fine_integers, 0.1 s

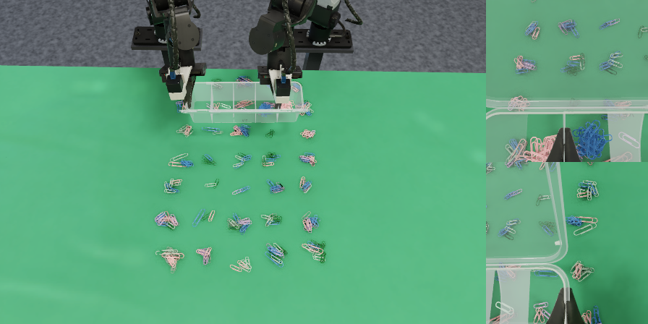R 320 -128 105, 57 8 -82, 1 -100 -9, 2. L 318 89 100, 54 2 -84, 1 -100 -2, 2. Camera 860 5 816, -47 0 -88, -1 100 1
32043,-12847,10469,-29163,305,-9058,183,31794,8919,9954,-29939,-134,-8827,186

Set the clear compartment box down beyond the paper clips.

31956,-12911,10506,-29222,300,-9007,0,31829,8821,10043,-29977,-139,-8908,3940
